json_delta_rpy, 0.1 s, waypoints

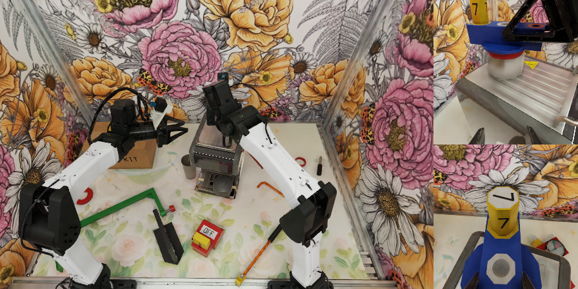R 462 -60 353, 85 5 -53, 5 -100 -2, 32. L 426 72 307, 34 -92 -20, -94 -35 1, 37. Camera -124 -52 883, 64 1 -77, 1 -100 -1

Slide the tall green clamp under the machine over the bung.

{"right": {"position": {"x": 2.6, "y": -8.0, "z": 9.8}, "rotation": {"roll": -0.6, "pitch": -2.2, "yaw": -2.6}, "grip": 0.00}, "left": {"position": {"x": -0.3, "y": 0.6, "z": -0.2}, "rotation": {"roll": 0.1, "pitch": 0.1, "yaw": 0.2}, "grip": 0.39}}
